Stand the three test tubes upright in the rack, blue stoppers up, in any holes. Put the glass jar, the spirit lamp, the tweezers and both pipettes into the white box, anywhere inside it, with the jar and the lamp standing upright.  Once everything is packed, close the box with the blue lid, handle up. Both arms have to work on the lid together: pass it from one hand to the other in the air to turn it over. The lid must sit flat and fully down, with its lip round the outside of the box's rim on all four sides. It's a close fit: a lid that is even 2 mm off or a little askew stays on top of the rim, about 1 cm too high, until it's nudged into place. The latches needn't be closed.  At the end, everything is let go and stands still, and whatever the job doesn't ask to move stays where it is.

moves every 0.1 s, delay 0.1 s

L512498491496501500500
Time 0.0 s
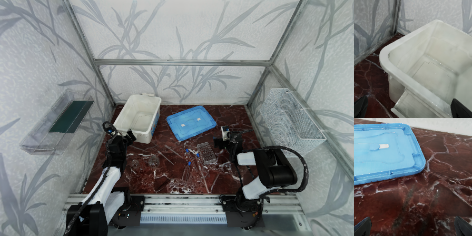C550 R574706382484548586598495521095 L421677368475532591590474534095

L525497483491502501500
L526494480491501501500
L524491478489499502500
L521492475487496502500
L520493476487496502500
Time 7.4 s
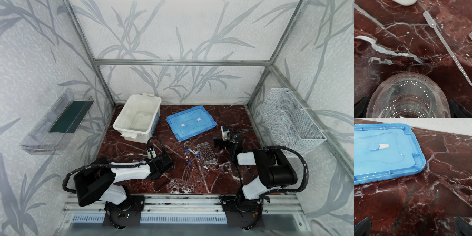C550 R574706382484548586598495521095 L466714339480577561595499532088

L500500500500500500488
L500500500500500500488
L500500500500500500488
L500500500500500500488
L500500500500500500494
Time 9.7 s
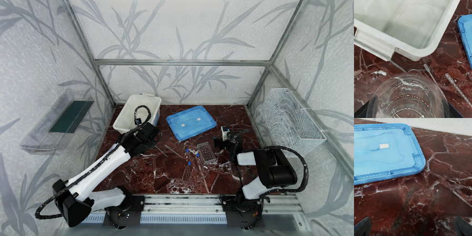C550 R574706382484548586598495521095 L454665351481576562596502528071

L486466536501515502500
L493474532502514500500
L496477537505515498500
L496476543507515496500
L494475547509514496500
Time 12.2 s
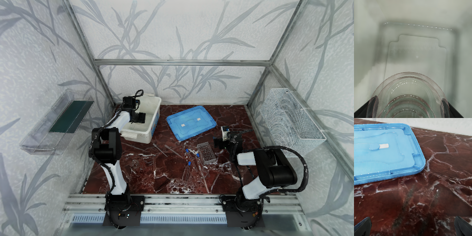C550 R574706382484548586598495521095 L435696410505585553600500491071

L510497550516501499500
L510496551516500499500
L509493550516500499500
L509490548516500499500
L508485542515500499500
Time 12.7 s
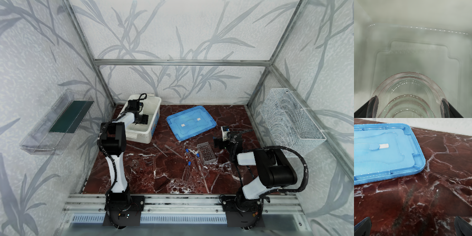C550 R574706382484548586598495521095 L437710419506585553600500490071

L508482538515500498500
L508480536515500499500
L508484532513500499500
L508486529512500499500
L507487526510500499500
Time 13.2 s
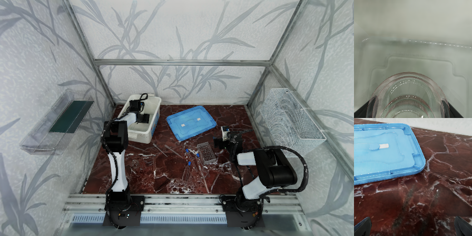C550 R574706382484548586598495521095 L437713425506582557599500490072

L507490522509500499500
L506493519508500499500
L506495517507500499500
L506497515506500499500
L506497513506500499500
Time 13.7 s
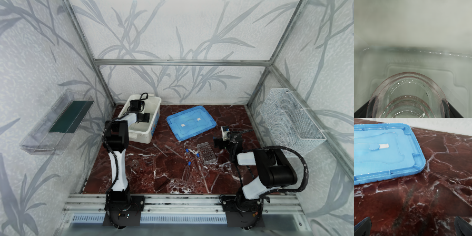C550 R574706382484548586598495521095 L437714428506580560599500490072

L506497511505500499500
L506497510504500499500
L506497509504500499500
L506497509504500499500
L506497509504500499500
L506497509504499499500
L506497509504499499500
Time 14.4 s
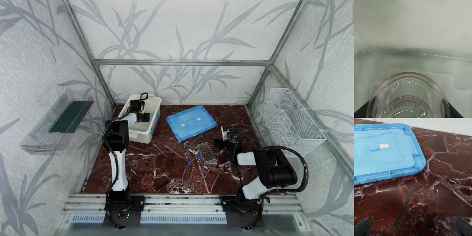C550 R574706382484548586598495521095 L437714429506579561599500490071

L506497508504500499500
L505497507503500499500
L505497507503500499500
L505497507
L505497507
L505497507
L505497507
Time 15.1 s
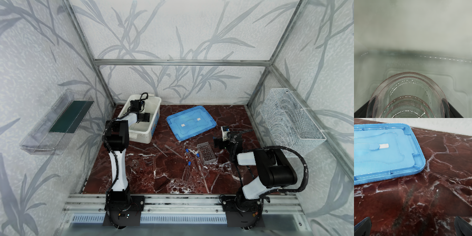C550 R574706382484548586598495521095 L438714430506578562600500490071

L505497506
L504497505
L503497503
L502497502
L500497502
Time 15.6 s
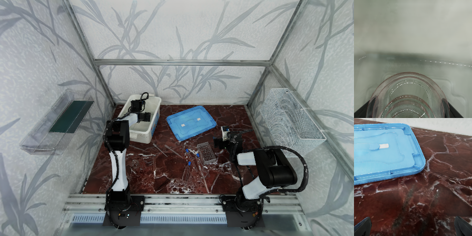C550 R574706382484548586598495521095 L439714431506577564600500490071

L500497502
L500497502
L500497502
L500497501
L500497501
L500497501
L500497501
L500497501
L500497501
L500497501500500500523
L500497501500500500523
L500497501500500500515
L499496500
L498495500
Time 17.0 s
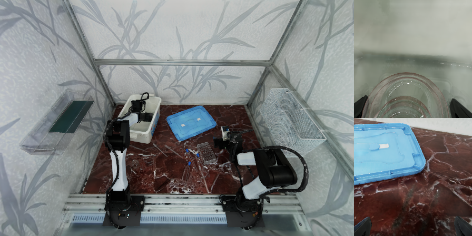C550 R574706382484548586598495521095 L439714431506577563600500490093

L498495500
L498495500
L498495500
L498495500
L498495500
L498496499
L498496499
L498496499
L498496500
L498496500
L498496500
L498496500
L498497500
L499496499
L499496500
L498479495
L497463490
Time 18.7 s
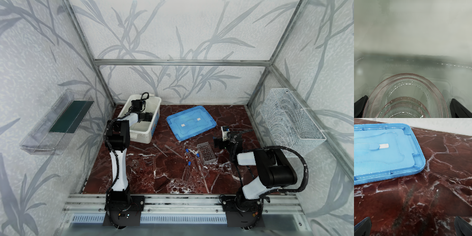C550 R574706382484548586598495521095 L439714431506577563600500490093

L495443476
L493423466503500500500
L495434471504500500500
L495442464
L493456456
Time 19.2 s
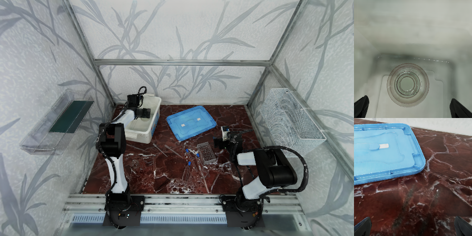C550 R574706382484548586598495521095 L439693425506575566599500490093

L491459444495500500500
L491449441496500500500
L492445441
L493451440
L493469440496501500500
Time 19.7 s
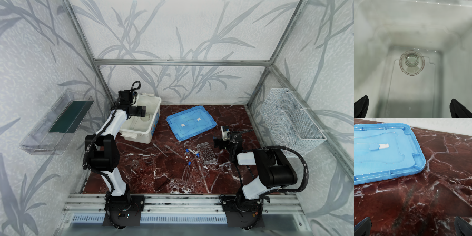C550 R574706382484548586598495521095 L436672408505574567600500492093

L494483442494500501500
L496492448494500501500
L496496448494500501500
L495497447495499502500
L494498447496498502500
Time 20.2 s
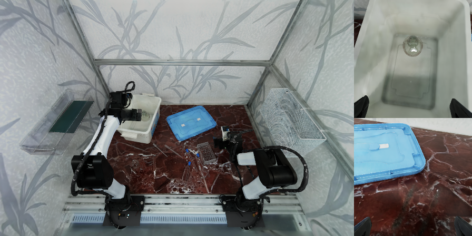C550 R574706382484548586598495521095 L435662390505576565600500493093

L495503448496498502500
L495510448496497502500
L494517448495496503500
L495522450495496503500
L496523452495496502500
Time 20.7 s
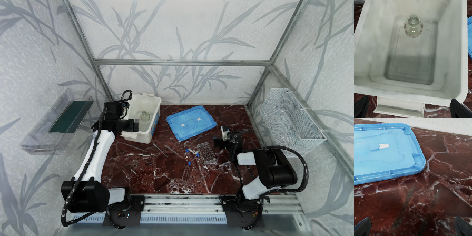C550 R574706382484548586598495521095 L434663371503578563600501494093

L497526454495495501500
L499530456494496501500
L501533458494496501500
L502535459494496500500
L500527470495497500500
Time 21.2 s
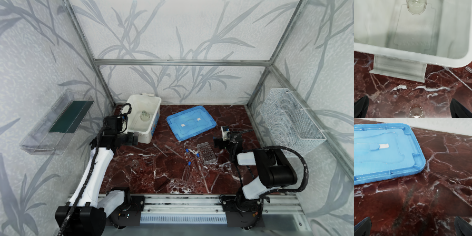C550 R574706382484548586598495521095 L434671355500580559600502498093

L500529471495496500500
L502533472495497500500
L503541466493497500500
L501532473495497500500
L500529475496496500500
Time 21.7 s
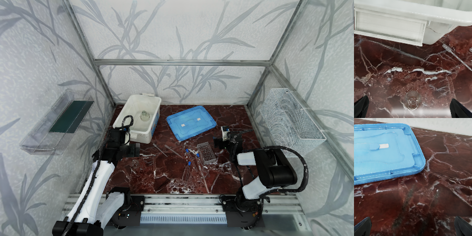C550 R574706382484548586598495521095 L436682344500584555600500500093

L500529476496496500500
L501530476495497500500
L500527479495497501500
L499523481495497501500
L497519485496497501500
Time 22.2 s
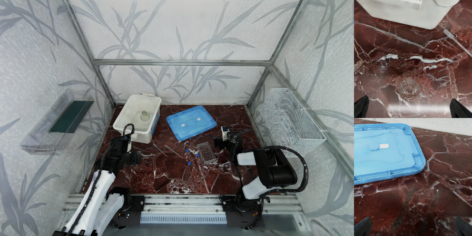C550 R574706382484548586598495521095 L438689337501585553600498501093

L496519487496497502500
L496519489497498502500
L497520490497498502500
L496518492497498502500
L497517493
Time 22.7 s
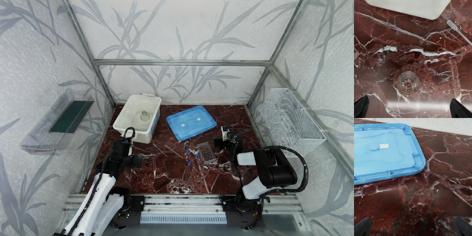C550 R574706382484548586598495521095 L438693334500586551600498503093

L497516494
L497514495
L497511497
L497508499
L497507499
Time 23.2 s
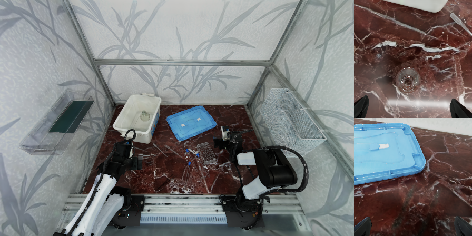C550 R574706382484548586598495521095 L438696333500587550600498503093

L496508498
L497508498
L497508498
L497508498
L496508498
L496508498
L497506498
L497504499
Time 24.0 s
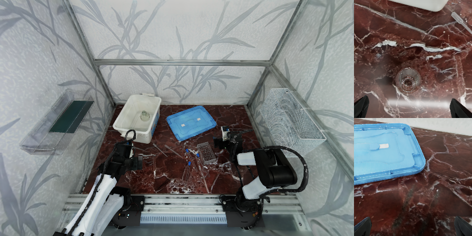C550 R574706382484548586598495521095 L438697332499587550600499503093

L497504499
L497504499
L497504498
L497504498
L497504498
L497505498
L497505498
L498504499
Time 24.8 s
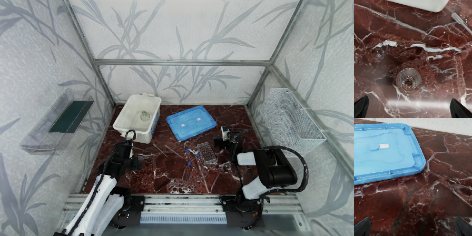C550 R574706382484548586598495521095 L438697332499587550600499504093

L498503499
L498503499
L498503499
L498503499
L498503499
L498503499
L499503499
L499502500
hold
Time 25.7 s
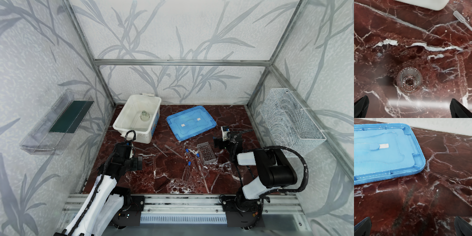C550 R574706382484548586598495521095 L438698332499587550600499504093

hold
hold
L499513503500500500487
L499525506500500500487
L499533508500500500492
L500529511
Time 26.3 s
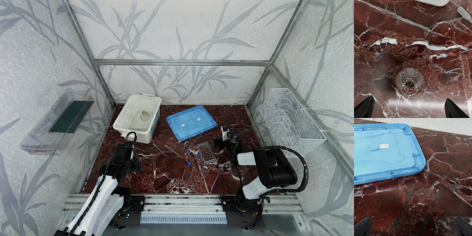C550 R574706382484548586598495521095 L438703332498587549600500504081

L501519513
L502512514504501499500
L502510513504501499500
L502509510502502499500
L501509508
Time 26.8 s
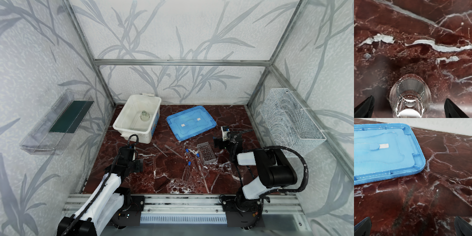C550 R574706382484548586598495521095 L437712335497587549600500505081

L502506506
L503507505
L503507504
L503509504
L503507503
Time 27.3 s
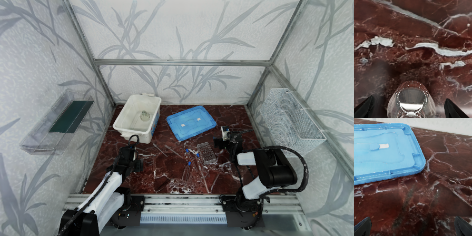C550 R574706382484548586598495521095 L437715337497587549600501505081

L504504503
L504501502
L504500501
L503501500
L503501500
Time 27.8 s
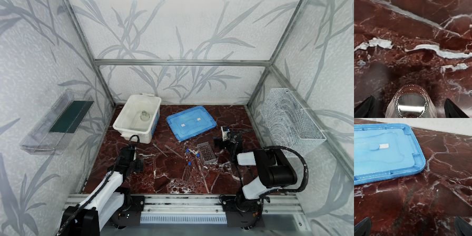C550 R574706382484548586598495521095 L437716337497587550600501505081

L503501499
L503501499
L504501499
L504502499
L503502499
L503501499
L504501499
L504501499
L504502499499502499495
L503502499500502499495
L503501499500501499492
L502502499499501499492
L502502499499501499492
L502501499499501499492
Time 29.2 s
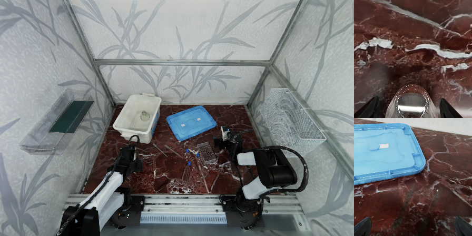C550 R574706382484548586598495521095 L437716337497587550600501505069

L503500500500501499492
L503501499499501499492
L502501499499501499492
L502501499499501499492
L502500500499501499492
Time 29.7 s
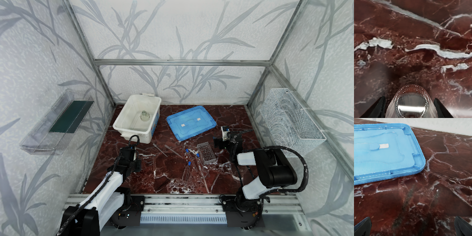C550 R574706382484548586598495521095 L437716337497586550600501505054

L502501500499501499492
L503500500500501499492
L503500500500501499492
L502500500500501499495
L502501499499501499495
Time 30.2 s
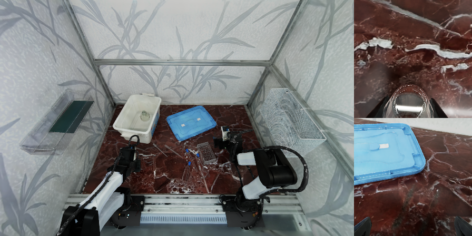C550 R574706382484548586598495521095 L437716337497586550600501505047

L502501499499501499506
L502501499
L502501499
L503501499
L503501500
L502501500
L502500500
L502500500
L503500500
L503500500
L503500500
L502500500
L502500500
L503483496
L503466491
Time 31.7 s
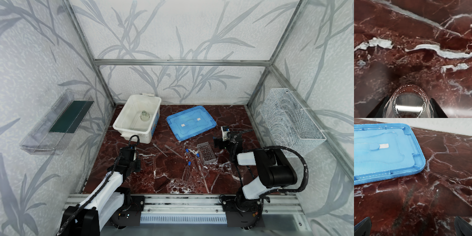C550 R574706382484548586598495521095 L437716337497587550600501505047

L500448495500498498500
L497435504501496497500
L492433511500492496500
L488436512498490495500
L485439514498489494500
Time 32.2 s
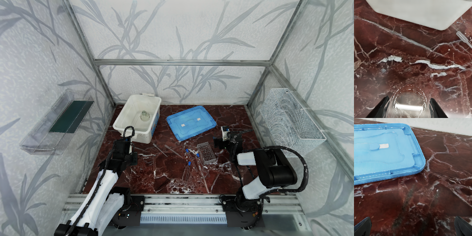C550 R574706382484548586598495521095 L435694341496584555600499510047

L484439517499489493500
L484442521500490493500
L486444524500491494500
L489450529500494495500
L492453533501496496500
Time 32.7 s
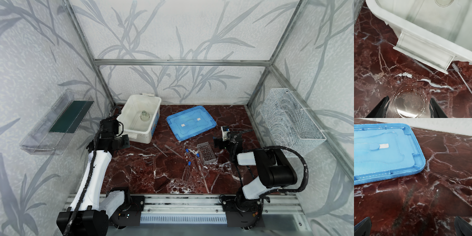C550 R574706382484548586598495521095 L427671351491584554597494525047

L495463536501498497500
L498472537500500498500
L500479532
L503484534500502499500
L506486537500504500500
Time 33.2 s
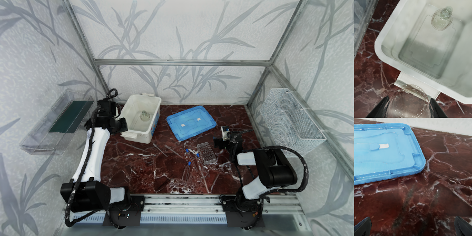C550 R574706382484548586598495521095 L424660367490584553596494528047

L507488541501504501500
L510491544501505502500
L510494543501505503500
L509493545501505504500
L505492531502504503500
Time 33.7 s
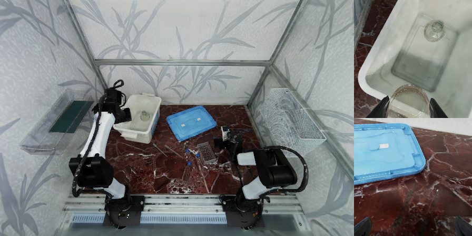C550 R574706382484548586598495521095 L427660384492586551597495523047

L505496530502504503500
L506501531502504503500
L507502536502505504500
L508510538502505504500
L507515537503505503500
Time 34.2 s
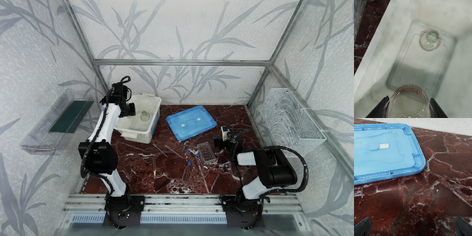C550 R574706382484548586598495521095 L429664396492587549598498519047

L505510532504504503500
L504514529505503502500
L504517528506503502500
L504518525506503502500
L503530521503502502500
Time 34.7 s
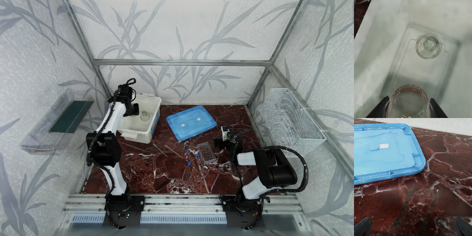C550 R574706382484548586598495521095 L430674405492587549599499516047

L502538518502502502500
L501538516502501501500
L501538515503501501500
L500536517504501501500
L500532517504501501500
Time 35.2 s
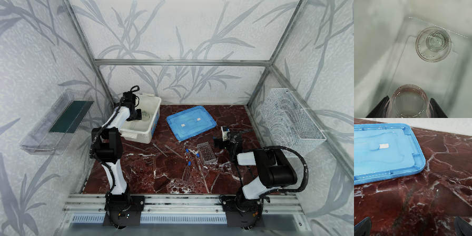C550 R574706382484548586598495521095 L431691408492588547599500516047

L499534517504501501500
L499533516504501501500
L499530515504501501500
L499520513504501501500
L499515512504501501500
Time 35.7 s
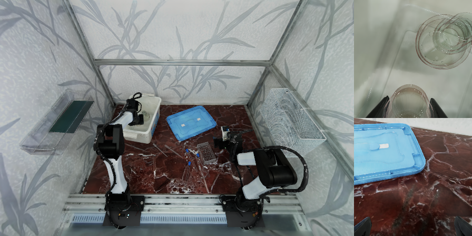C550 R574706382484548586598495521095 L431706410493588546599500515047

L499512511504501501500
L500513510503501501500
L500514508
L499512506
L499510505
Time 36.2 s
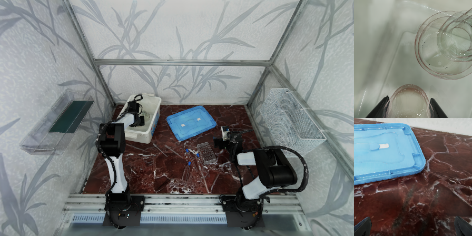C550 R574706382484548586598495521095 L431711413493587548599500515047

L499509505
L500510504
L500511504
L500508503
L500505504
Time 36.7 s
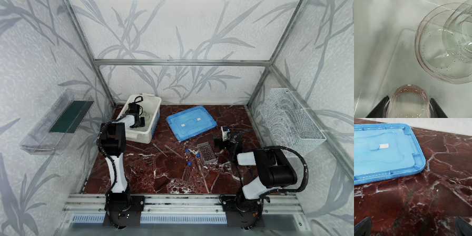C550 R574706382484548586598495521095 L431715413493587548599500515047

L500502504
L500501504
L499502503
L499502503
L499502503
L500502502
L500502502
L500502502
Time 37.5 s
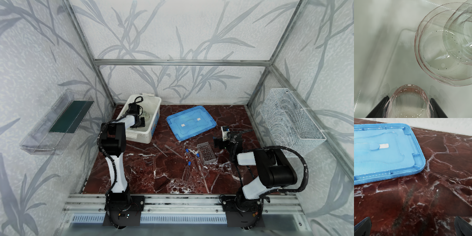C550 R574706382484548586598495521095 L431715413493587549599500515047

L500502502
L500502502
L499502502
L499501502
L499501502
L500501502
L500501502
L500501502
L500501502
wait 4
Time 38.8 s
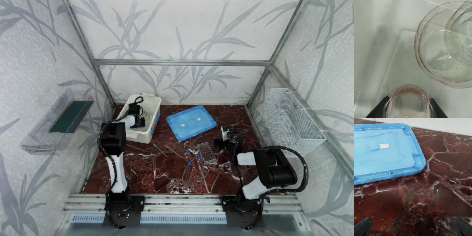C550 R574706382484548586598495521095 L431716413492587549599501514047

hold
L500499501500500500520
L500499501500500500520
L500499500500500500513
hold
hold
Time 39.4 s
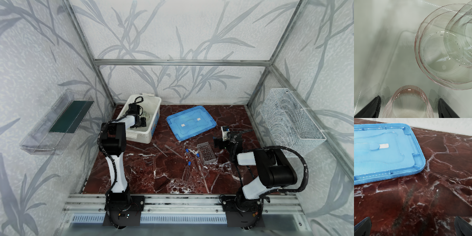C550 R574706382484548586598495521095 L431715414492586550599501514066

hold
hold
L500482497
L501463496
L501439493
L502417491502500500500
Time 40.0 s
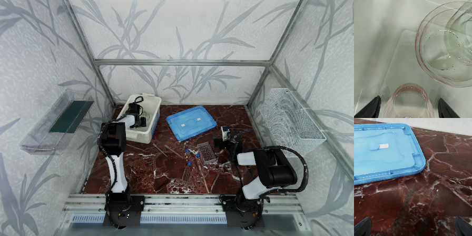C550 R574706382484548586598495521095 L431714413492588548599501514066

L501428491503500500500
L502428486
L503432481500500500500
L505432475498501500500
L508426470499502500500
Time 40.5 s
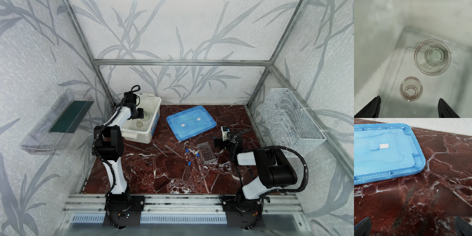C550 R574706382484548586598495521095 L430689413492585552599501514066

L513431462499505500500
L517441455497507501500
L520458449495510501500
L522469448494512501500
L520477453495511500500
